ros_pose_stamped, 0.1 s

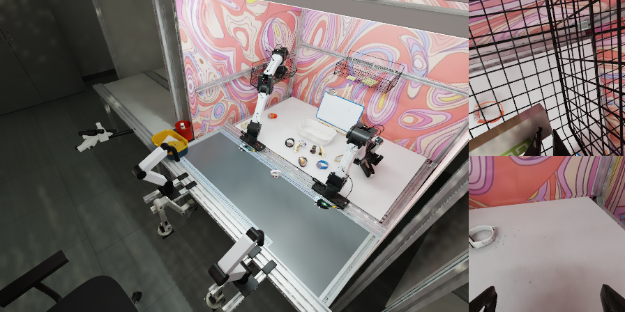R 411 -331 94, 93 -20 -31, -22 -98 -2, 87. L 443 484 282, 41 20 -89, 90 -25 36, 9. Camera -926 -566 1037, 49 56 -67, 75 -66 0
right_pose: {position: {x: 0.4111, y: -0.3315, z: 0.0942}, orientation: {x: 0.803, y: -0.094, z: 0.586, w: 0.056}}
right_gripper: {position: 0.0872}
left_pose: {position: {x: 0.4432, y: 0.4836, z: 0.2823}, orientation: {x: 0.757, y: 0.609, z: 0.232, w: 0.052}}
left_gripper: {position: 0.0090}

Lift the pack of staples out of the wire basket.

right_pose: {position: {x: 0.4112, y: -0.3315, z: 0.0944}, orientation: {x: 0.803, y: -0.094, z: 0.586, w: 0.056}}
left_pose: {position: {x: 0.4437, y: 0.4892, z: 0.2843}, orientation: {x: 0.748, y: 0.613, z: 0.254, w: 0.008}}
left_gripper: {position: 0.0084}
